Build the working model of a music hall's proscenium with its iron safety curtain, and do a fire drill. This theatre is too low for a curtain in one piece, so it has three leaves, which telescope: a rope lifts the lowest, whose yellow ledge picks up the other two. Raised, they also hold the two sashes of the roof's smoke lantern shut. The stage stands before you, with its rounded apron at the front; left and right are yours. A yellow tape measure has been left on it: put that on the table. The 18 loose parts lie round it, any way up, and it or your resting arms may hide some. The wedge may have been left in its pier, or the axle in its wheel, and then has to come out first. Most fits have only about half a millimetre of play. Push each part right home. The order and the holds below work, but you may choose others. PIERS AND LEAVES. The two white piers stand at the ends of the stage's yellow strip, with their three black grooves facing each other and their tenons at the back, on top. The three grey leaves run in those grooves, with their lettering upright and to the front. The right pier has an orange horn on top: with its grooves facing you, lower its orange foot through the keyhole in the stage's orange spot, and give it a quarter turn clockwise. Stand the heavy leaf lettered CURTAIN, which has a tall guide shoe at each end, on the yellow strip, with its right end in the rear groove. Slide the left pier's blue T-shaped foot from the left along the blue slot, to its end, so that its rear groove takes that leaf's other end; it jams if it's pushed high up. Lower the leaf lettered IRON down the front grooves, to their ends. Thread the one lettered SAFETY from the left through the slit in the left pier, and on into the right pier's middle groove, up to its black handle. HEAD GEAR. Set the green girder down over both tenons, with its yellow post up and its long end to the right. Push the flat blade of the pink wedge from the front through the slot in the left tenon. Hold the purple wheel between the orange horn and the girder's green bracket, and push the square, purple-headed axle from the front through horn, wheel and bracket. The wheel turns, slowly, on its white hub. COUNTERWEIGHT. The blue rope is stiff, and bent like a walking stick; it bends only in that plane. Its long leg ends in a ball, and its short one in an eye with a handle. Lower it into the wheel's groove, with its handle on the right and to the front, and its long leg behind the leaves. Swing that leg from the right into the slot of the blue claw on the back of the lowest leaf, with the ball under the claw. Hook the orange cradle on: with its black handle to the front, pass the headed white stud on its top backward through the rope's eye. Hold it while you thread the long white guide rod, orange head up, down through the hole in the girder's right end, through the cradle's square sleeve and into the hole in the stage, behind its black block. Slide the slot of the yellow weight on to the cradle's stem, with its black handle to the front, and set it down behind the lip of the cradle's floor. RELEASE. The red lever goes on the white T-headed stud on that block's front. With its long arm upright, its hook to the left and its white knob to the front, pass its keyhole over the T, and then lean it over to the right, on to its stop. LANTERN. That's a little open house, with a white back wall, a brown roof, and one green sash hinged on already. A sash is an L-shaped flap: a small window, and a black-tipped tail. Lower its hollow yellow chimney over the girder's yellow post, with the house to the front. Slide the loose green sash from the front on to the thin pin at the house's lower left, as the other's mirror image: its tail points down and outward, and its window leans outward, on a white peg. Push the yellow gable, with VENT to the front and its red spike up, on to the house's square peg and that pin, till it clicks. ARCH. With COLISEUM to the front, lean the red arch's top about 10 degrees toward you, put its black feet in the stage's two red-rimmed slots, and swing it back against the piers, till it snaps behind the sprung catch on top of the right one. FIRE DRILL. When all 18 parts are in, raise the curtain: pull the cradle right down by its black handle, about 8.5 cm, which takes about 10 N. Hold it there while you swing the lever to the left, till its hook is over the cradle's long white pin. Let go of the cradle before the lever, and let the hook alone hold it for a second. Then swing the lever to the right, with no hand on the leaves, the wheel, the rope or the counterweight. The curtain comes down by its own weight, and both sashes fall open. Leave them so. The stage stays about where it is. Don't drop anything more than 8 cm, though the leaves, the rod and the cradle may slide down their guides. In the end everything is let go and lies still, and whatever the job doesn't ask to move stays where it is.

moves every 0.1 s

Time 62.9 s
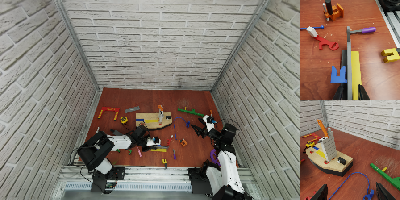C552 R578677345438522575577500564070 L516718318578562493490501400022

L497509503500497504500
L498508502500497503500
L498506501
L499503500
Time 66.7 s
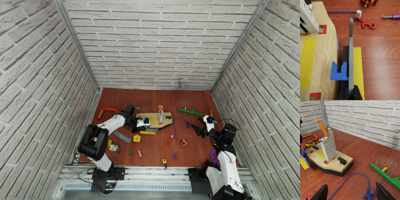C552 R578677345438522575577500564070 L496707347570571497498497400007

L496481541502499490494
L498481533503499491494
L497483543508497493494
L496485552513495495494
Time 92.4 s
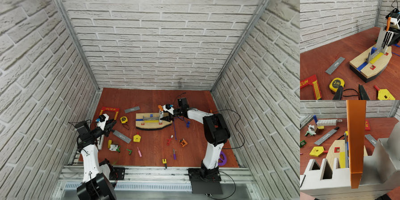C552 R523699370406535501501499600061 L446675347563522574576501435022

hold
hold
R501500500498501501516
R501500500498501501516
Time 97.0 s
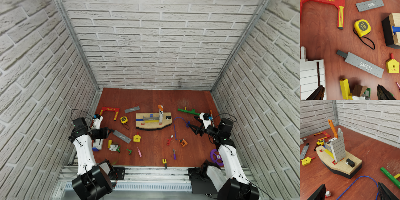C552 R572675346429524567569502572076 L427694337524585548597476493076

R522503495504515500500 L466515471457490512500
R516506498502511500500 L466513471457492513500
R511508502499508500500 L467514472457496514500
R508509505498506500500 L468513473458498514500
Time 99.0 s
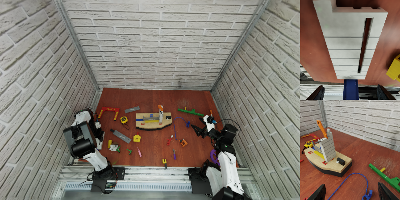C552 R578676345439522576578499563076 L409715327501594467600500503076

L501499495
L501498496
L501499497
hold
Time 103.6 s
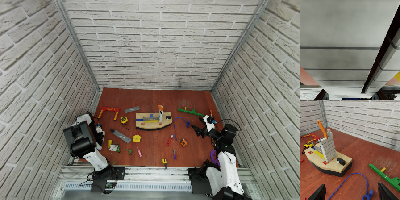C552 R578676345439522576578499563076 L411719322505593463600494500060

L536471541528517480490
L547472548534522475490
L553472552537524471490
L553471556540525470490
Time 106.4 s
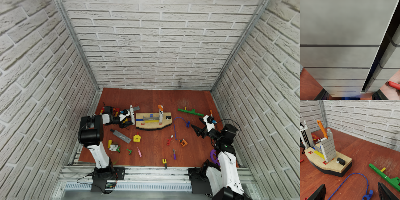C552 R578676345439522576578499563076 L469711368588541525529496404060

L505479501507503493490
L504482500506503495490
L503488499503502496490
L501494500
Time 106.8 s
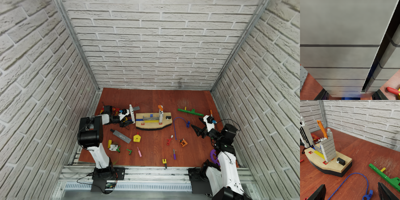C552 R578676345439522576578499563076 L470707368590535525527500404060

hold
hold
hold
hold
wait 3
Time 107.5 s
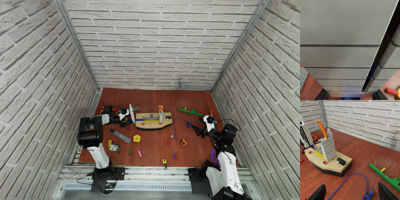C552 R578676345439522576578499563076 L470706368591534524526500403060

hold
hold
hold
L499502501
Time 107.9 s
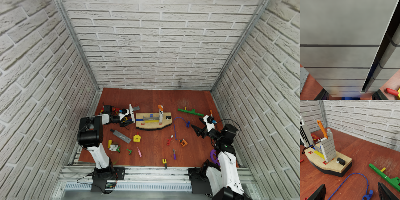C552 R578676345439522576578499563076 L470706368591534524526500403060

L500502500
L500502500
L498502501500499501490
L496502501
L496502501
L497502501
L499502501
L499502500
L499502500
L499502500
L499502500
L499502500
L499502501
L499502501
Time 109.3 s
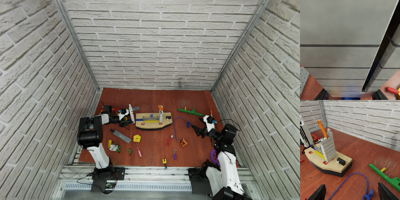C552 R578676345439522576578499563076 L470706368591534525526501404060

L500502501
hold
hold
L503501500
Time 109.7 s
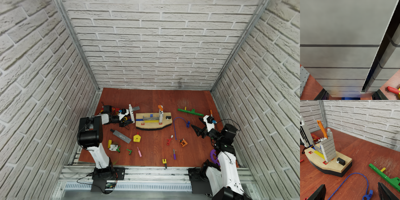C552 R578676345439522576578499563076 L469706368590535525526501404060

L507501499
L509501499
L510501498
L510503496
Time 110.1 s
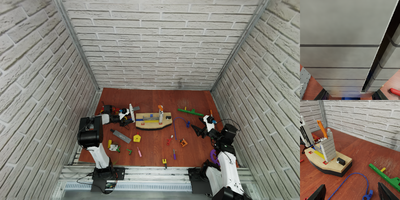C552 R578676345439522576578499563076 L470706369590535526527502404060

L508503496
L506503496
L505503496
L506503494500502500490
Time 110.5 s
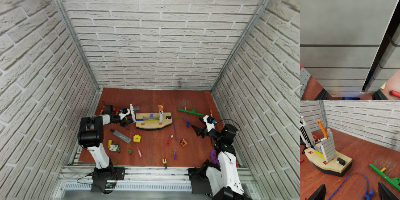C552 R578676345439522576578499563076 L471706370590535526527502404060

L507503493500503500490
L508503493499504500490
L508502493499505500490
L507502495499505499490
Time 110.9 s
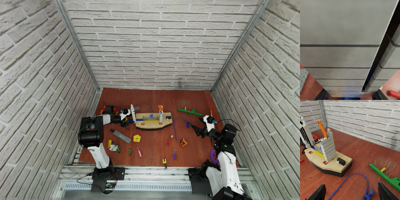C552 R578676345439522576578499563076 L472707369590535524525501403060

L506500497500505499490
L505500497500506499490
L506500496500506499490
L506500495500507499490
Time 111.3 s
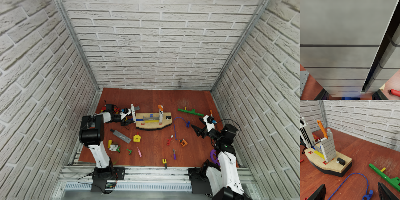C552 R578676345439522576578499563076 L472707370591536521522502402060

L506501494499507498490
L506501493498507498490
L506501493498507498490
L506501493499506498490
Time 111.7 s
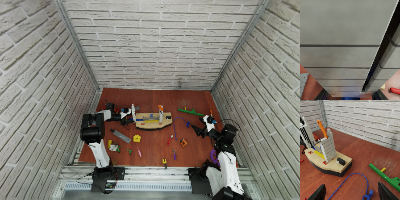C552 R578676345439522576578499563076 L473707370592536516517503401060

L506501492498506498490
L507501493498506498490
L507501493498506498490
L508501493498506498490
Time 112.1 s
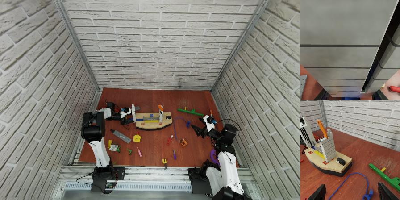C552 R578676345439522576578499563076 L473707370592537513513503401060

L509501493498507498490
L509500494498507497490
L510500494498507497490
L513500493498506497490
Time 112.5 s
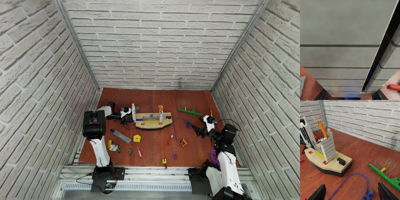C552 R578676345439522576578499563076 L473707371592537509509502400060

L516500494499505497490
L516500494500505497490
L519500494500505497490
L522500495499505497490
L523499495499505497490
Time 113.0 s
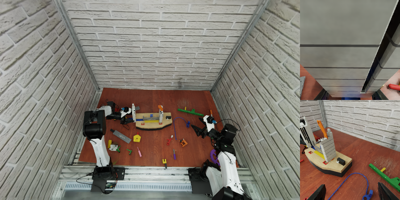C552 R578676345439522576578499563076 L473707371593537509509501400060

L523500494499505497490
L523500494500505497490
L523500494501505497490
L523500494502506497490
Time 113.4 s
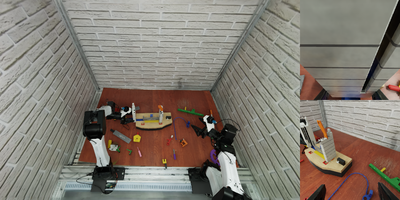C552 R578676345439522576578499563076 L473707371592537509510499401060

L523499493503506497490
L523499493503506497490
L523499493503506497490
L523499493504507497490
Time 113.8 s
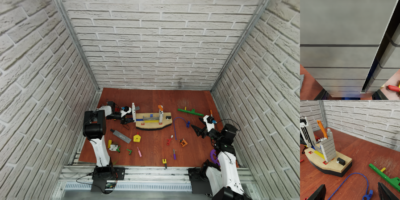C552 R578676345439522576578499563076 L473707371592537509511497401060

L523499493504507497490
L523499493504507497490
L523499493504507497490
L523499493504507497490
L523499493504507497490
L500500500500500500490
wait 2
L503500499
L500499497502503499490
L497499495502504498490
L497499495502504498490
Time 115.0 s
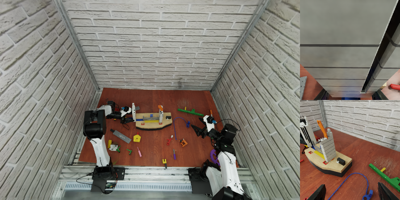C552 R578676345439522576578499563076 L473707372592537508508502400060

L498500490500504498490
L497499488499504497490
L496499489498500497490
L497499491497497497490
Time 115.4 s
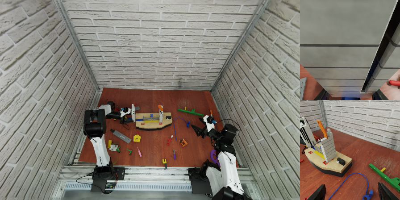C552 R578676345439522576578499563076 L472707371593537507505505400060

L498498492496494497490
L499496492497493497490
L499490496499492497490
L498487499500492497490
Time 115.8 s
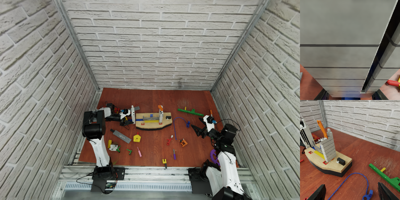C552 R578676345439522576578499563076 L471709369592537511510503401060

L497488499500492497490
L497490499499492497490
L498491497499492497490
L498491498499492497490
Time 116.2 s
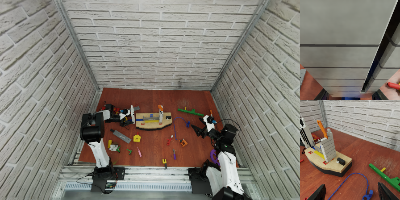C552 R578676345439522576578499563076 L471709368592537517517502402060

L498491498500492497490
L497491500500491498490
L498492500500493498490
L498492501501496499490
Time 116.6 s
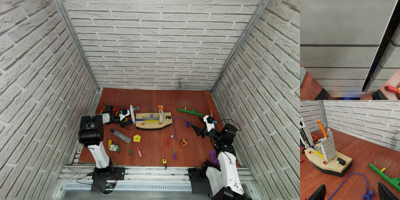C552 R578676345439522576578499563076 L471708368591535522524501403060

L498493501501497499490
L498494499
L498494498
L499495498
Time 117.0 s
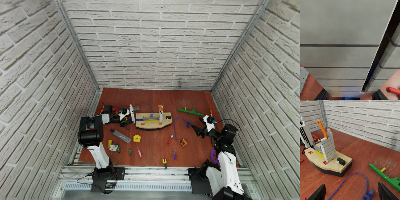C552 R578676345439522576578499563076 L470707369590535524526501403060

L500497498
hold
hold
hold
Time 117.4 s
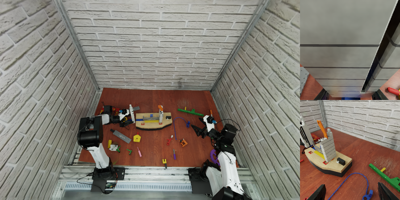C552 R578676345439522576578499563076 L470706368590535525526501403060

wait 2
L503500500
L506500499500501500490
L508500499
L509500500
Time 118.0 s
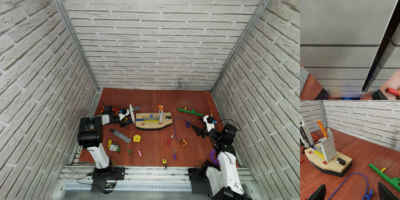C552 R578676345439522576578499563076 L470706368590534525527501404060

L509500500
L508501501
L506502501
L504502501
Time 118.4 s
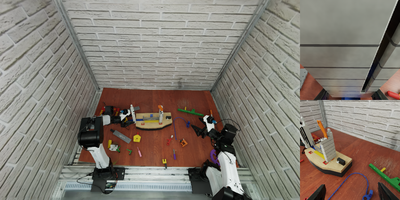C552 R578676345439522576578499563076 L472707368591534525526500404060

L505502500501502500490
L505501500501503501490
L506501500501504501490
L506501500501505500490
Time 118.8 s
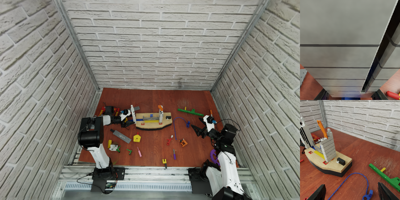C552 R578676345439522576578499563076 L473707367591534524525501403060

L506500501501505500490
L506501501500506500490
L506501501500507499490
L506501501499507499490
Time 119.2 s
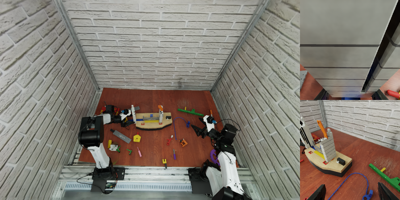C552 R578676345439522576578499563076 L473707368591536522523502403060

L506501501499507498490
L506501499499507498490
L506501499499507497490
L507502498499507497490
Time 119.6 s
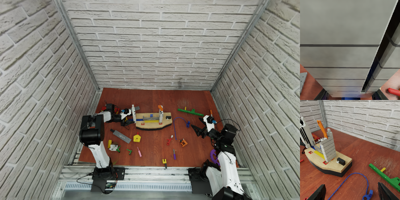C552 R578676345439522576578499563076 L473707368591537519519503402060

L507502498498508497490
L507501498498508496490
L508501497498508496490
L508501497498507496490
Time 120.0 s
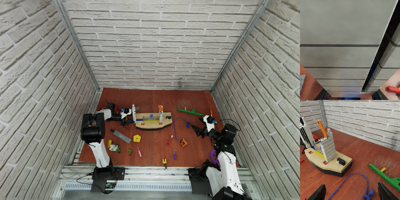C552 R578676345439522576578499563076 L473707369592538514514503401060

L509501497498507496490
L510501498498507496490
L510501498498508496490
L511501499498508496490
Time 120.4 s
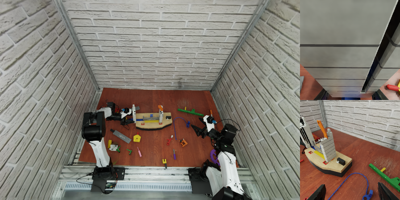C552 R578676345439522576578499563076 L473707369592538510510503400060

L514501499498507495490
L517501499499506495490
L517501499500505495490
L519500499500505495490
L522500499500505495490
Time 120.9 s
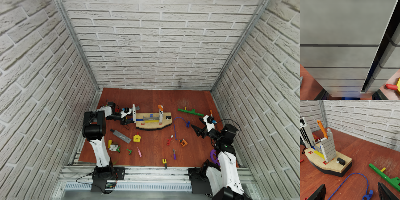C552 R578676345439522576578499563076 L474707369592538508508501400060

L524500500500505495490
L521500500500505495490
L514500500501503495490
L513499500501503495490
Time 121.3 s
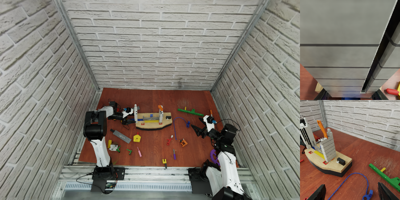C552 R578676345439522576578499563076 L476707369592539506506501400060

L513500500501503495490
L511499500501503496490
L511499500501503496490
L511499500501503496490
L510499500501503496490
L510499500501503496490
L510500500501503496490
L510500500501503496490
L510499500501503496490
L510499500501503496490
L510499500501503496490
L510499500501503496490
L510499500501503496490
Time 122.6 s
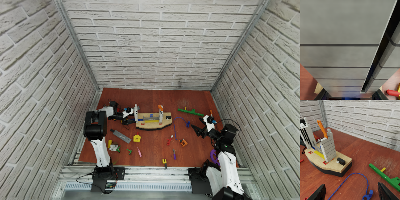C552 R578676345439522576578499563076 L477707369592538506506501400060

L507500500501502498514
L504500499500501499514
L503500499500501500513
L497503498497499502500
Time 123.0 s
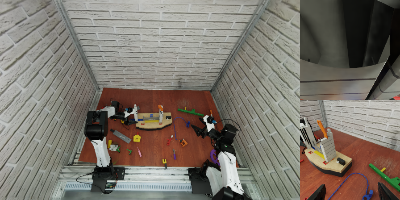C552 R578676345439522576578499563076 L480706369593535505503505400073

L494504498496498502500
L493505498496498502500
L493505498496498502500
L493505497495498503500
